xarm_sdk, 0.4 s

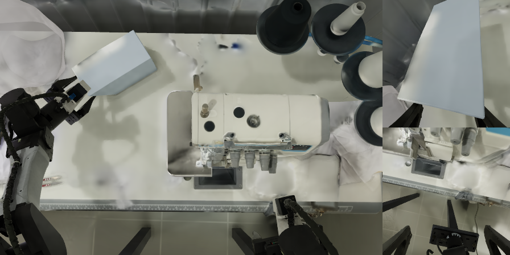R 173 -161 244, 35 8 -93, 21 -98 0, 93. L 514 307 78, 73 -48 -49, -67 -64 -37, 64. Camera 286 29 925, 15 -1 -99, 1 -100 2
right.set_servo_cartesian([173.1, -161.3, 243.6, -179.8, -21.1, 12.3])
right.set_gripper_position(845)
left.set_servo_cartesian([513.7, 307.2, 78.5, -142.8, -52.4, -77.1])
left.set_gripper_position(584)

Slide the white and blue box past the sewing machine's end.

right.set_servo_cartesian([173.1, -161.2, 243.6, -179.8, -21.0, 12.4])
right.set_gripper_position(849)
left.set_servo_cartesian([508.5, 294.1, 68.2, -147.6, -54.4, -75.2])
left.set_gripper_position(575)
